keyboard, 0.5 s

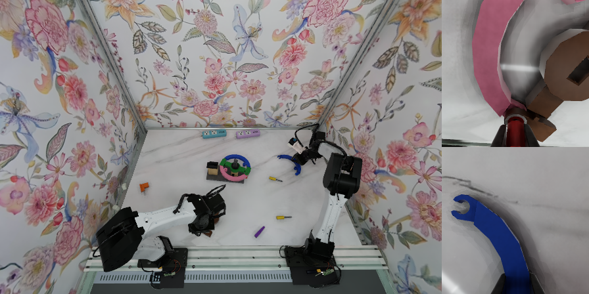R 430 874 626, -33 87 37, 75 0 66, 18. L -75 853 232, 0 100 -1, 100 0 10, 13. Camera 892, 0 77 63, 100 0 0

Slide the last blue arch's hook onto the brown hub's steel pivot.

R> x18 L> a3 r1 s2 x13
